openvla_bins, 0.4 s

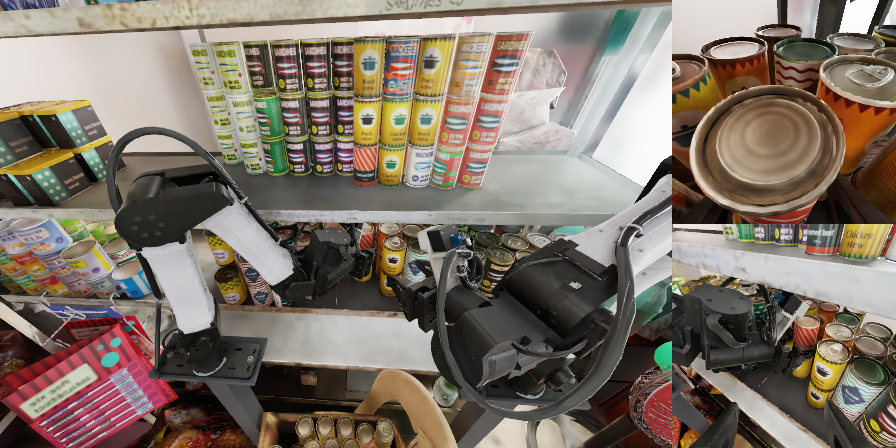R 121 84 441, -46 -30 84, 87 -32 36, 60. L 70 59 670, 56 -26 78, 81 34 -47, 61. Camera 570, -4 -80 -60

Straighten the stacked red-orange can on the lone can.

128 128 128 128 128 128 166 111 136 106 128 123 126 169
